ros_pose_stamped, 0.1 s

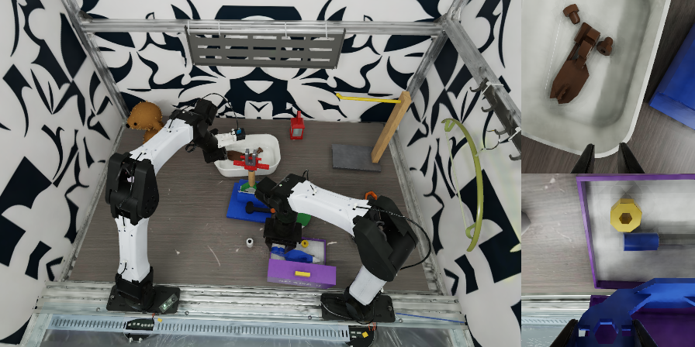R 138 -78 93, -29 9 -95, -12 -99 -6, 39. L 448 113 129, 25 -32 -91, -94 -31 -14, 21. Camera -169 -36 925, 56 2 -82, 4 -100 0
right_pose: {position: {x: 0.1381, y: -0.0782, z: 0.0930}, orientation: {x: -0.987, y: 0.052, z: 0.148, w: 0.040}}
right_gripper: {position: 0.0392}
left_pose: {position: {x: 0.4477, y: 0.1132, z: 0.1286}, orientation: {x: 0.786, y: -0.583, z: 0.200, w: 0.058}}
left_gripper: {position: 0.0206}

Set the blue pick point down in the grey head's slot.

right_pose: {position: {x: 0.1678, y: -0.0606, z: 0.1522}, orientation: {x: -0.976, y: 0.096, z: 0.061, w: 0.186}}
right_gripper: {position: 0.0000}
left_pose: {position: {x: 0.4181, y: 0.0997, z: 0.1730}, orientation: {x: 0.760, y: -0.524, z: 0.353, w: 0.149}}
left_gripper: {position: 0.0277}
